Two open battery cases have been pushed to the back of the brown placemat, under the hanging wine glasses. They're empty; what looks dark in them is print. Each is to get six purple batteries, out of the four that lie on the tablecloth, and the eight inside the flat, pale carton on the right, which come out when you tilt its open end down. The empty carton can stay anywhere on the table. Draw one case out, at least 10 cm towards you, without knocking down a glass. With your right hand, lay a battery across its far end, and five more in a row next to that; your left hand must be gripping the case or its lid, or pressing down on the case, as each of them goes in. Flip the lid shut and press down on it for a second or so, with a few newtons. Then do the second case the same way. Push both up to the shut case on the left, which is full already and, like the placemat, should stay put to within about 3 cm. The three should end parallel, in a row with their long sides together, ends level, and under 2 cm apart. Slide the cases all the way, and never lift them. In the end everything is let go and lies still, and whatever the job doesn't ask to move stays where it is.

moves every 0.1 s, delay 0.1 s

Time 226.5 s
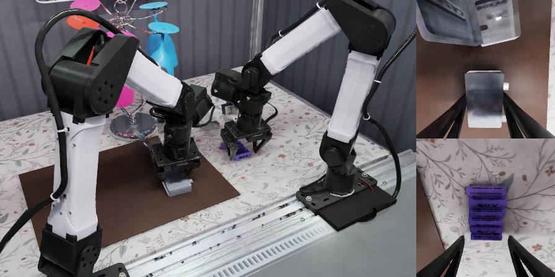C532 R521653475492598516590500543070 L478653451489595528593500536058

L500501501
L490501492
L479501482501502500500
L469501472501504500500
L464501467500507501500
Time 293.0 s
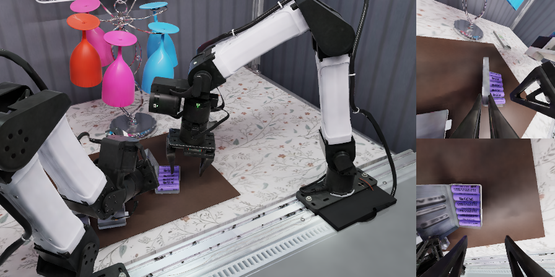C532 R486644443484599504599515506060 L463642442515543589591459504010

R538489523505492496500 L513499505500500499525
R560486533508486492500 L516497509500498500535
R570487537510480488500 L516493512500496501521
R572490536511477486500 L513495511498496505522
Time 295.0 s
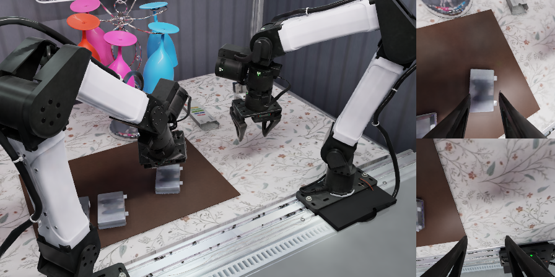C532 R525634466495599516595499532060 L475642451505586551599489508043

L495509503473505510492
L495508498480503507492
L493510488485502505495
L491511479488502504500
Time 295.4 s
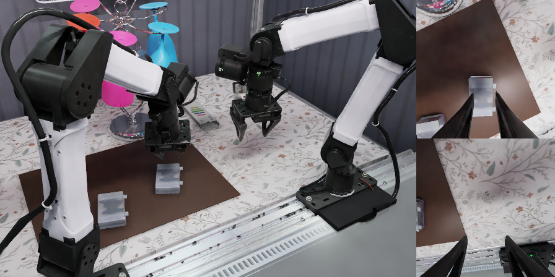C532 R525634466495599516595499532060 L476641456502592538600496506032

L492510481490501504500
L493508485492501503500
L493508486492501503500
L495507489494501502500
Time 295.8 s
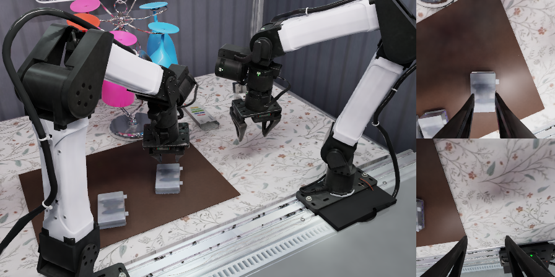C532 R525634466495599516595499532060 L475642453500594534600498505032

L496505492495500502500
L497504495497500501500
L498503498
hold
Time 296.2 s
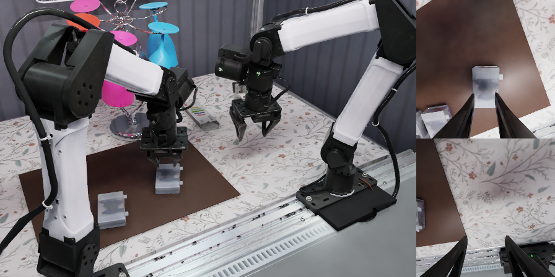C532 R525634466495599517595499532060 L474644451499595530600500505032

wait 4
L501507503
L502515504
L503518507502500499500
L503519508503499499500
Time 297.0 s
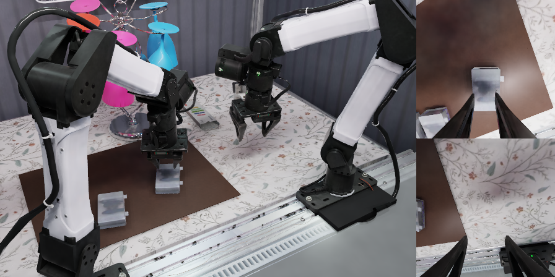C532 R525634466495599517595499532060 L474647452499596530600500505032

L500520500502499499500
L498521492500499500500
L497516491
L497515490
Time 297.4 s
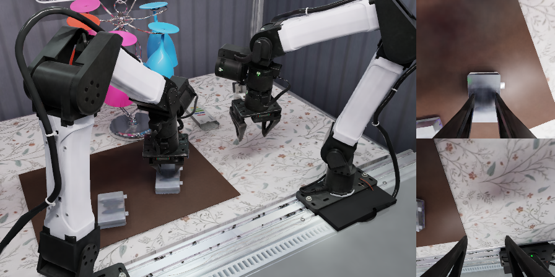C532 R525634466495599517595499532060 L475649453500595532600498505032

L497515490497500501500
L497515490497500501500
L497515490497500501500
L497515490497499501500
L497515490497500501500
L497515490497500501500
L497515490497499501500
L497515490497500501500
L497515490497500501500
L497515490497500501500
L497515490496500501500
L497515490496499501500
L497515490496500501500
L497515490496500501500
L497515490496500501500
L497515490496500501500
L497515490496500501500
L497515490496500501500
L497515490496500501500
L498506493496499501500
L498497495496499501500
L498496495496499501540
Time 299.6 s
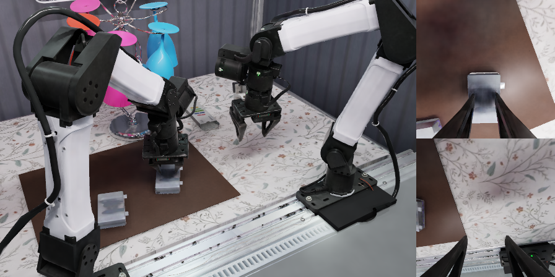C532 R525634466495599517595499532060 L475649453500595533600498505032

L498496495497499501540
L499496497498499501525
L500496499499499500505
L500496501
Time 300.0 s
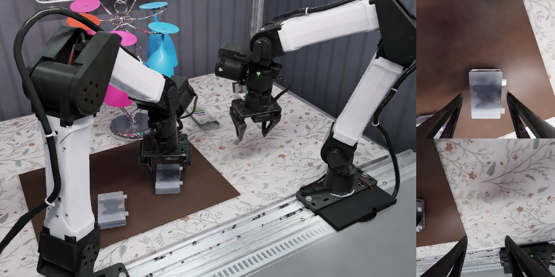C532 R525634466495599517595499532060 L474649452499596530600500505075

L501498501
L500502501
L501506501
L501510501
L500513501
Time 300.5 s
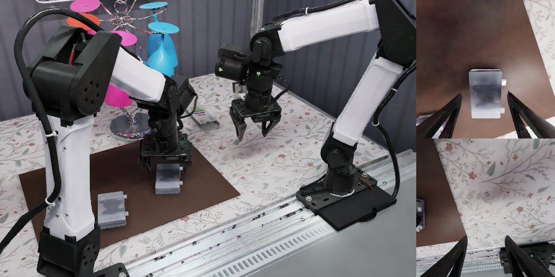C532 R525634466495599517595499532060 L474649452499596529600500505075

L500511500
L499508498
L499506497
L499505497
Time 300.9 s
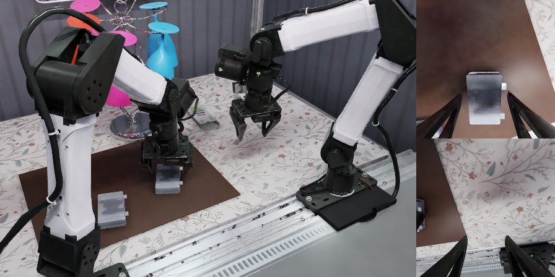C532 R525634466495599517595499532060 L475651453499595530600499505075

L498506496500499500495
L498506496500499500495
L499504497500499500494
L500501500500499500494
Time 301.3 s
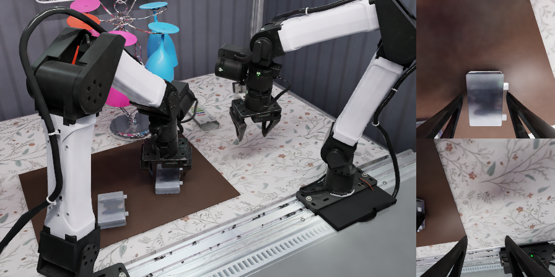C532 R525634466495599517595499532060 L474652452499596529600500505070

L500499501501499500494
L500499500500499500494
L500500500500500500494
L500500500500500500494
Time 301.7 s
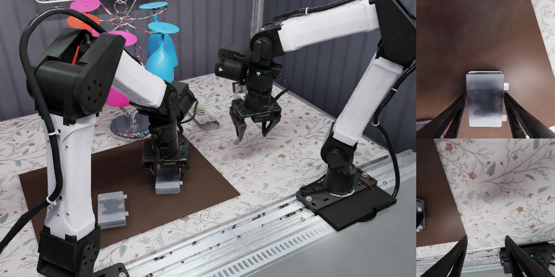C532 R525634466495599517595499532060 L474652452499595530600499505061

L500500500500500500494
L500500500500500500494
L500500499500500500494
L500500499500500500495
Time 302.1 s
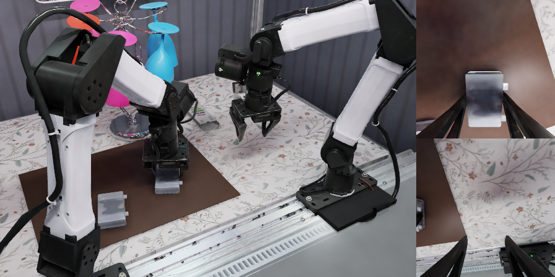C532 R525634466495599517595499532060 L474652452499595530600499505057

L500500499500500501495
L500501500500500501507
L499503500
L495503486500497500500
L491503472500493500500
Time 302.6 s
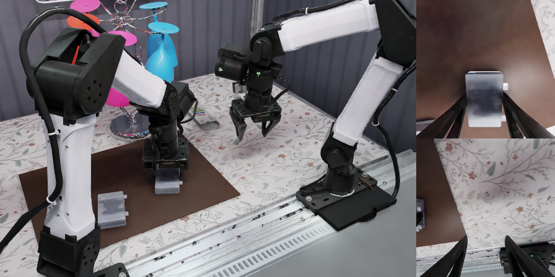C532 R525634466495599517595499532060 L474652452499595531600499506057

L486503459500489501500
L483502452498486501500
L484502454497488501500
L483502457497490501500
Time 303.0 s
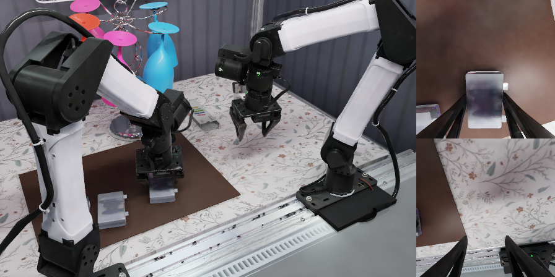C532 R525634466495599517595499532060 L470652441497594533599497517058

L483502462496493502500
L482502464496494502500
L487502474496496502500
L491501482497498502500
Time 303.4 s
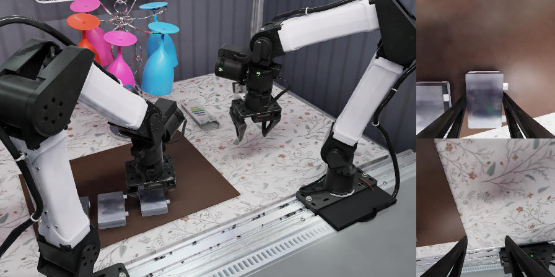C532 R525634466495599517595499532060 L466652432495594532597497523058

L495501489497499502500
L496501491497500502500
L496501491497500502500
L496501492497500502500
L496501492497500502500
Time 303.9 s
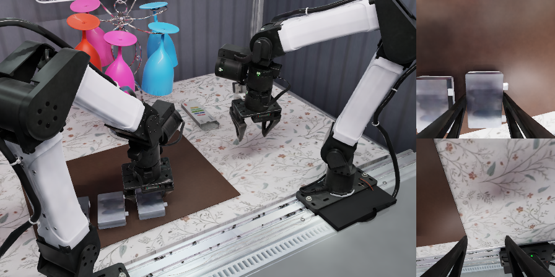C532 R525634466495599517595499532060 L465652431495595532597497524058

L497501494
L498501496
L499501497
L499501498
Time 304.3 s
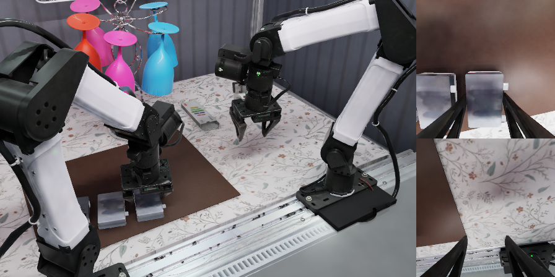C532 R525634466495599517595499532060 L465652430494595530597499525058

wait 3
L497501496500503501500
L494501494500504500500
L495501495500504500500
L497500499500503500500
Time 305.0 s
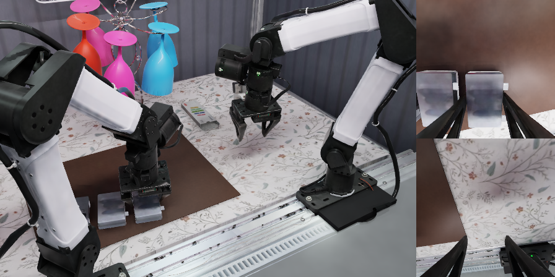C532 R525634466495599517595499532060 L464652428494595530597499523058

hold
L500500502
L500501502500502500514
L500500502500502500506
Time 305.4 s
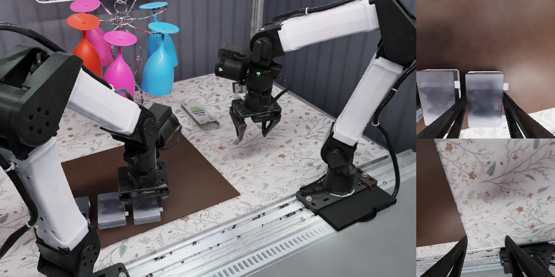C532 R525634466495599517595499532060 L463652427493595530597500522062

L501500503
L503499506
L503498507
L503498507
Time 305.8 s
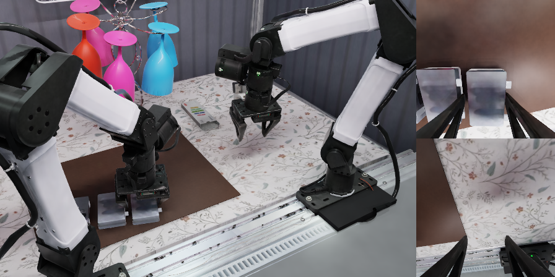C532 R525634466495599517595499532060 L463653426493596528598501520064

L503498507
L503495506
L504491505
L502486502500499499500
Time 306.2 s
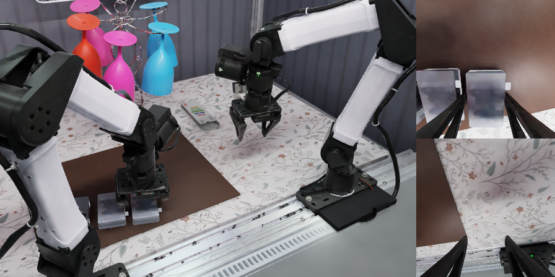C532 R525634466495599517595499532060 L463653427493596528598501520064

L501481500499499500500
L501476501500499500500
L501473501501500499500
L508477503
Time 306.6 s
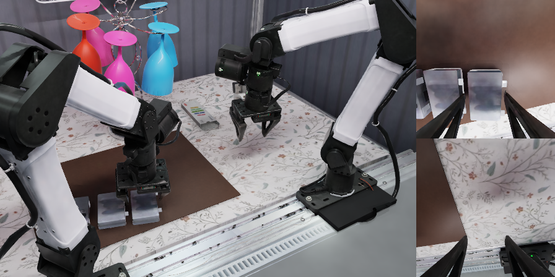C532 R525634466495599517595499532060 L463648427493596528598501520064

L515482505502499499500
L523490506502498499495
L528496506501497499495
L526501506501497500494
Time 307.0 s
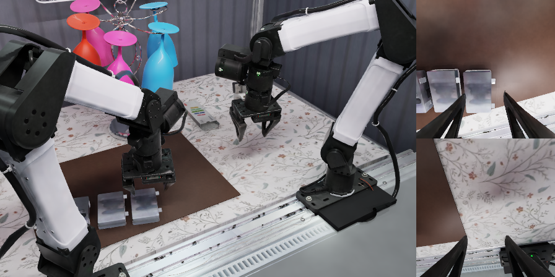C532 R525634466495599517595499532060 L469645429495596529598499519060

L523501507501497501494
L516499506502497501494
L511498506503497500494
L505496505503497500494
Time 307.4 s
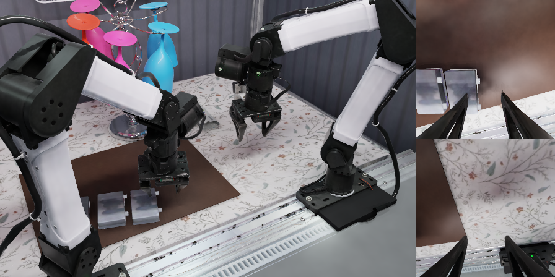C532 R525634466495599517595499532060 L475647430495596527598500519051

L503495505503498500494
L503496504503498501494
L503496504503498501494
L503495504503499501494
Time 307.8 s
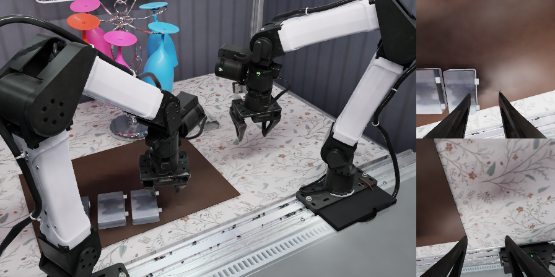C532 R525634466495599517595499532060 L475647430494596528598500520043

L502496504502499500494
L501497503502499500494
L500498501501499500494
L500499500500500500494
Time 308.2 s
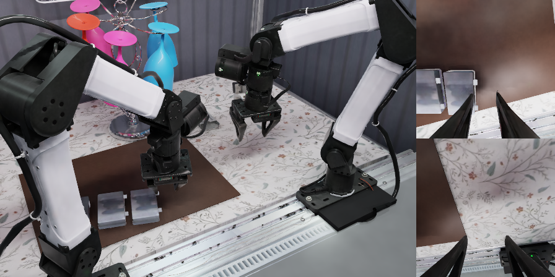C532 R525634466495599517595499532060 L475646431494595529598500521034

L500499500500500500494
L501499500500500500494
L500500499500500500494
L500500499500500500494
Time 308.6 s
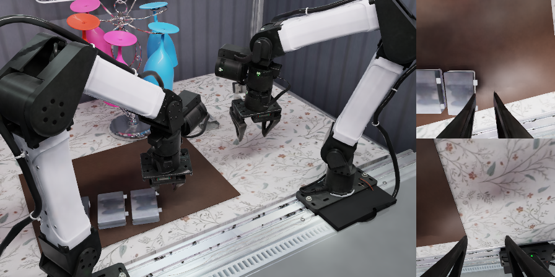C532 R525634466495599517595499532060 L475646431494595530598500521026

L500500499500500500494
L500500499500500500494
L499500499500500500494
L499500499500500500494
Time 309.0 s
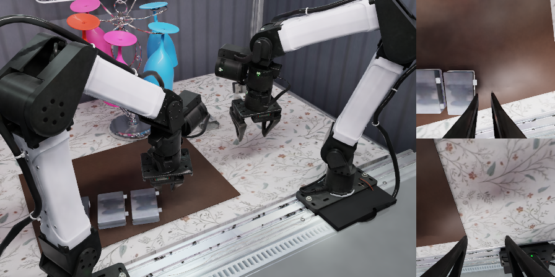C532 R525634466495599517595499532060 L476646431494595530598500521017

L499500499500500500494
L499500499500500500495
hold
hold
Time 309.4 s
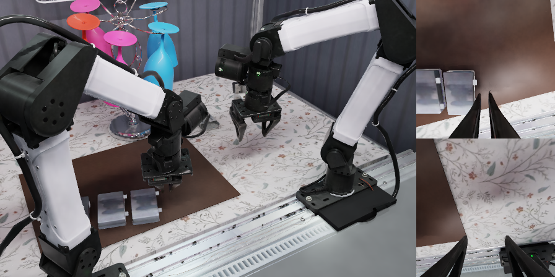C532 R525634466495599517595499532060 L476646431494595530598500521010

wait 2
L497507501
L495513503
L494517503
L494519503
L490516502
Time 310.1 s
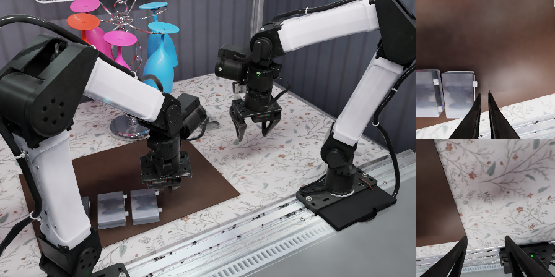C532 R525634466495599517595499532060 L475649431494595531598499522010

L487513500
L484509498499503500500
L484505497499504500500
L485502496499504500500
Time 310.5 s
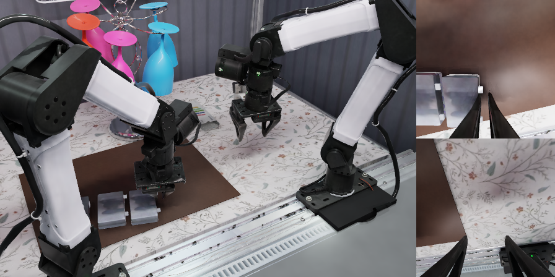C532 R525634466495599517595499532060 L470651431493595531597500522010

L485502496499504499500
L484503494498502499500
L482504493
L487504493
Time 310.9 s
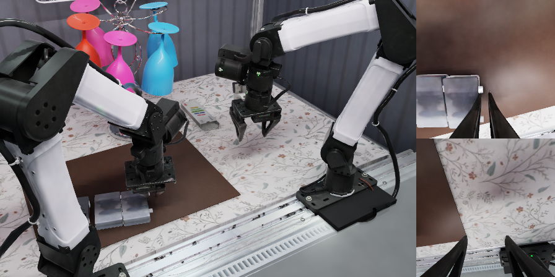C532 R525634466495599517595499532060 L466651431494595532597499522010

L492505494497502501500
L496505494497502501500
L497506494497502501500
L500503495497501501500
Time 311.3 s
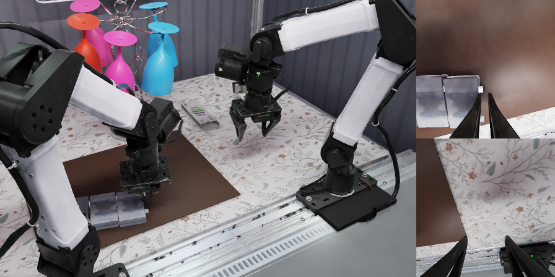C532 R525634466495599517595499532060 L465650431494595532598499522010

L503501496497501501500
L501488494496501501507
L499476494496501501507
L491467486494501502517
L483463478493500503513
L477463474493502502524
